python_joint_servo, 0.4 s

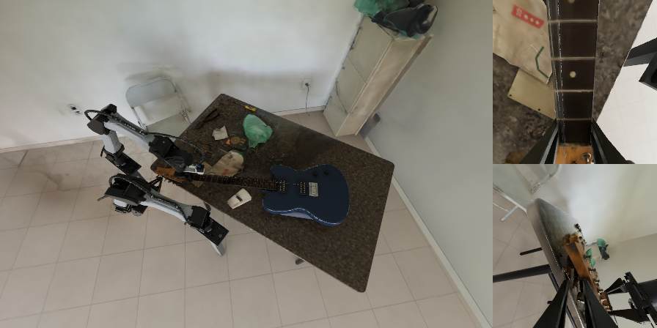R joints 111 146 81 -85 82 77, 40 41 21, 97 25 -7, 14 -27 95, 22. L joints -73 111 81 -40 -3 -9, 138 -103 62, 15 -29 -95, -89 -45 0, 40. Camera -112 -614 988, 43 30 -85, 58 -82 1
right.servo_j([1.945, 2.550, 1.412, -1.478, 1.429, 1.347])
right.gripper.move(0.022)
left.servo_j([-1.268, 1.944, 1.405, -0.704, -0.054, -0.154])
left.gripper.move(0.040)

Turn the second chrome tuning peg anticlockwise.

right.servo_j([1.945, 2.551, 1.412, -1.476, 1.429, 1.352])
right.gripper.move(0.000)
left.gripper.move(0.030)
